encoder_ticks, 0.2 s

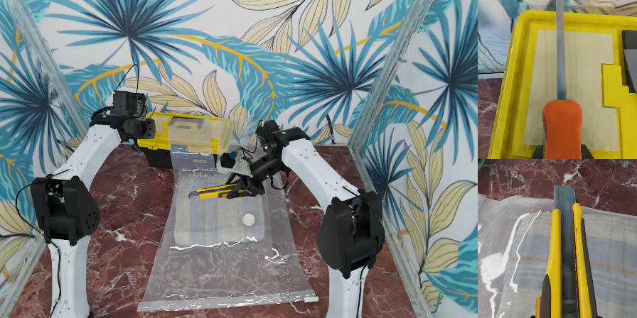R joints 19 114 108 -71 -49 -74, 350 -40 210, -14 76 -63, 98 18 -1, 35. L joints -3 131 129 -40 -2 -2, 620 260 199, 73 -3 -68, -4 -100 0, 22. Camera -79 -59 798, 68 -1 -73, 0 -100 1
2262,3345,3280,1236,1493,1204,35,2009,3540,3516,1592,2030,2029,22

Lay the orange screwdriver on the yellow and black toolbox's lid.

2262,3345,3280,1236,1493,1204,0,2002,3566,3544,1613,2054,2053,0
